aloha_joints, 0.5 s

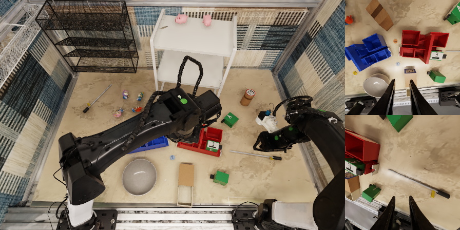R joints -17 85 57 -63 -18 -25, 243 -326 97, 7 29 -96, 14 -95 -28, 29. L joints -58 116 115 -80 -11 -45, 254 -29 182, 22 -2 -98, -19 -98 -2, 26. Camera -2 0 744, 52 1 -86, 0 -100 -1
[-1.004, 2.025, 2.003, -1.401, -0.193, -0.794, 0.28, -0.293, 1.478, 0.996, -1.098, -0.309, -0.437, 0.31]

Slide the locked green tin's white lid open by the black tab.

[-1.007, 1.985, 1.991, -1.373, -0.199, -0.782, 0.28, -0.066, 1.454, 1.009, -1.046, -0.343, -1.056, 0.31]
